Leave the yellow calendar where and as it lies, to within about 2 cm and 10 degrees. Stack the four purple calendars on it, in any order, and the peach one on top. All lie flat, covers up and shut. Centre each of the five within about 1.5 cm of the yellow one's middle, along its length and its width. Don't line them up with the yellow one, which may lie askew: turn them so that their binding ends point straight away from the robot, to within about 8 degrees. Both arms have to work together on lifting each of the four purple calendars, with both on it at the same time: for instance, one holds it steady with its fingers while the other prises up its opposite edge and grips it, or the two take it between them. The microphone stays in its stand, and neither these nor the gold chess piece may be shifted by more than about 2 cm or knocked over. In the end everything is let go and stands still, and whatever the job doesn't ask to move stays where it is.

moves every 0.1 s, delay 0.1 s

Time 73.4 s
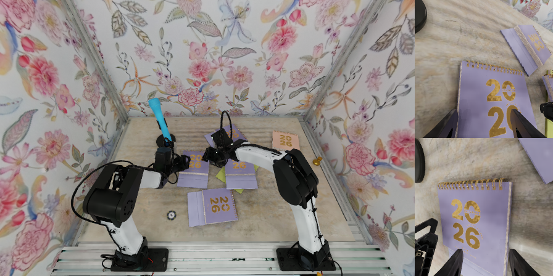C550 R500683368450582526584554492052 L472684370540557571587452490059

R500520500498502497500 L497514494497500503500
R501517499498502497500 L497508496
R500509499 L498504498
L498503498
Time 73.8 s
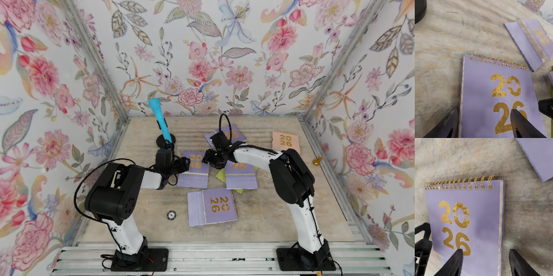C550 R500688368452584525585551490052 L471687368540559570588453490059

L499502499
hold
hold
hold
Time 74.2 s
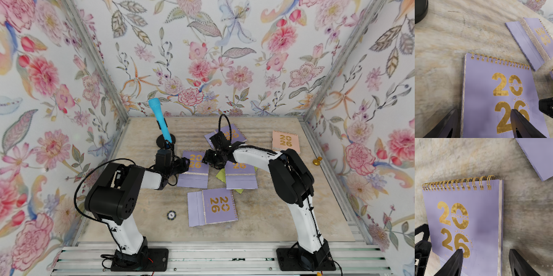C550 R500688368453584526585551490052 L471688368539560570588454490059

R501503498499500500500 L499506497498499500500
R502508495498500499500 L499511494496499500500
R502509495 L501512493496499500500
R501511494497500498500 L503510494496499500500
R493507494498499500500 L508509493496500499500
R486504494499498501500 L515509491495502498500
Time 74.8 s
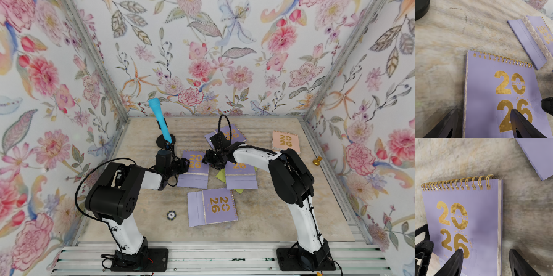C550 R500689368453584526585551489052 L471689368538560570588454491059

R480499495500496504500 L520507489495505496500
R477495496501495506500 L523506488495507494500
R479488499502495508500 L529503489495508492500
R478481500503494511500 L537500490495510491500
